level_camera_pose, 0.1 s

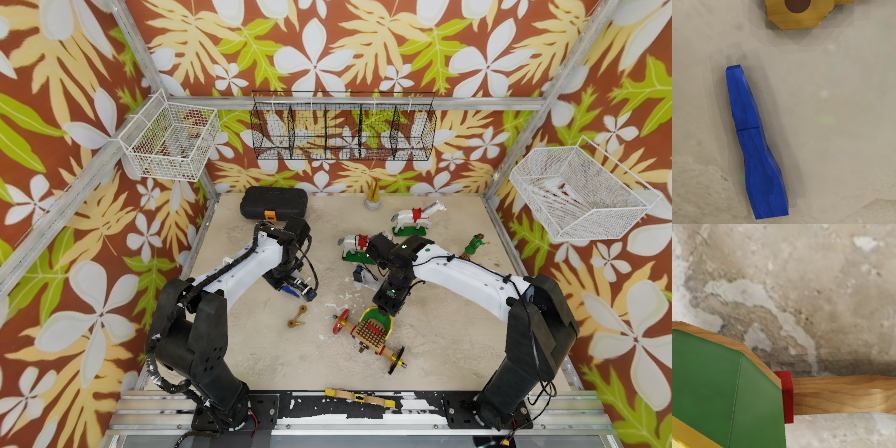R 132 714 269, -16 97 -18, 56 24 79, 4. L -159 713 368, -19 97 16, -65 0 -76, 41. Camera 799, 0 78 63, 100 0 0
R533679317484597482556524579004 L460678342481597516435500424041

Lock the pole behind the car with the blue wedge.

R533679317484597481556524579000 L460678342481597516435500424040
